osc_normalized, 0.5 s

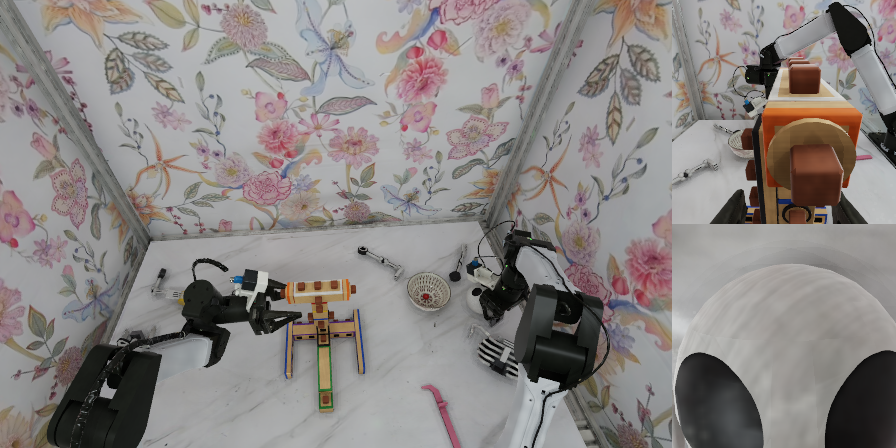R 389 -452 40, 1 1 -100, 47 -88 0, 55. L 339 47 223, 0 -100 5, -100 0 0, 54. Camera -60 -28 866, 70 -3 -72, -6 -100 -2

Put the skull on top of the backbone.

[-0.012, 0.028, 0.309, -0.256, 0.017, 0.097, 0.71, 0.000, 0.000, 0.000, 0.000, 0.000, 0.000, -0.15]
